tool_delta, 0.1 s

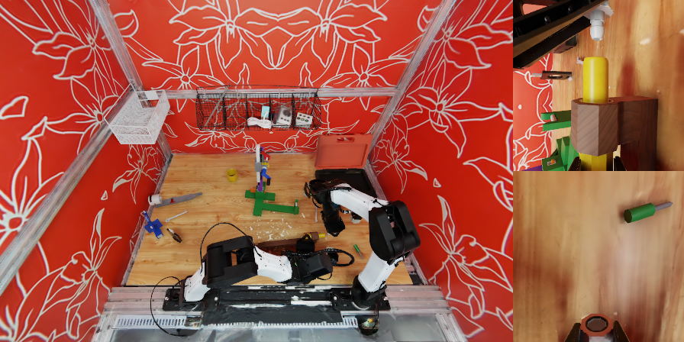R 313 823 369, 29 93 -21, 6 -24 -97, 21. L 195 824 339, 29 44 85, 5 88 -47, 23. Camera 881, -1 76 65, 100 1 0

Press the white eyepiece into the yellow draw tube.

R500503501498500500479 L500500500500500500490
